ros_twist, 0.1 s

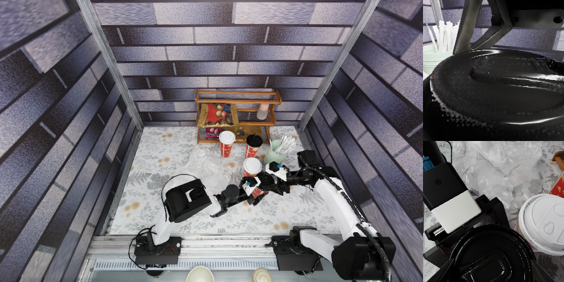R 220 -180 202, 23 75 -62, 96 -27 2, 71. L 225 -169 133, 40 -91 -4, -91 -41 0, 79. Camera -125 69 899, 64 0 -77, 0 -100 0

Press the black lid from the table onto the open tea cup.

right_twist: {linear: {x: -0.010, y: -0.014, z: -0.037}, angular: {x: -0.12, y: 0.17, z: -0.07}}
right_gripper: {position: 0.069}
left_twist: {linear: {x: 0.000, y: 0.000, z: 0.000}, angular: {x: 0.00, y: 0.00, z: 0.00}}
left_gripper: {position: 0.076}
